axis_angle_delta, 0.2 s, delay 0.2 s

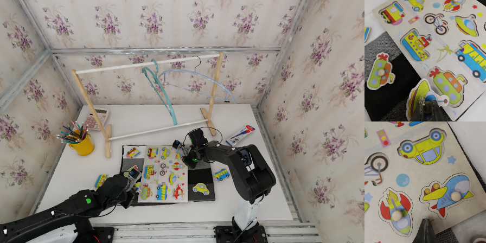R 331 -85 28, 24 47 -85, 89 -45 1, 0. L 175 137 62, 54 -37 -76, -61 -79 -5, 12. Camera -134 -65 875, 65 -1 -76, -1 -100 1

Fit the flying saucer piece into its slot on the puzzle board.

right position: -0.6 -0.4 -1.1; rotation: -0.68 0.74 0.02 2.7
left position: 3.4 -6.4 2.3; rotation: -0.14 -0.07 0.99 19.2; gripper: 0.0
